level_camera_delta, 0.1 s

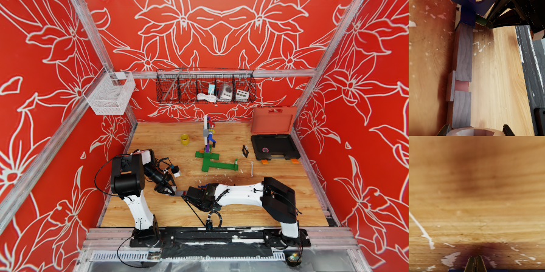R 15 863 284, 0 97 25, -100 -1 3, 0. L -168 827 342, 70 61 -37, -2 -49 -87, 48. Camera 881, -1 76 65, 100 1 0

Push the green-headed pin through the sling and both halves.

R500500500500500500500 L500500500500500500462
